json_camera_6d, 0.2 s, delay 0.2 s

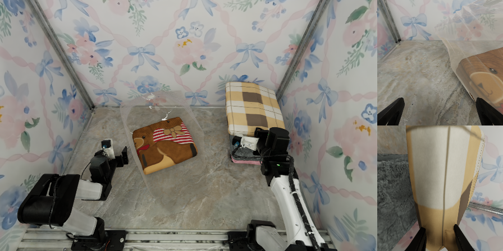R 287 32 786, 5 -44 90, 3 -90 -44, 31. L -355 116 917, -7 -56 82, 100 -4 6, 91. Camera 881, 0 -63 -78
{"right": {"position": [0.287, 0.032, 0.786], "rotation": [-0.998, -0.047, 0.037, 0.026, -0.898, -0.439], "gripper": 0.031}, "left": {"position": [-0.355, 0.116, 0.917], "rotation": [0.005, -0.825, -0.566, 0.998, -0.036, 0.061], "gripper": 0.091}}

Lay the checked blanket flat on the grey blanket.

{"right": {"position": [0.302, 0.074, 0.826], "rotation": [-0.999, -0.046, 0.026, 0.036, -0.958, -0.285], "gripper": 0.000}, "left": {"position": [-0.355, 0.116, 0.917], "rotation": [0.005, -0.824, -0.566, 0.998, -0.036, 0.060], "gripper": 0.092}}
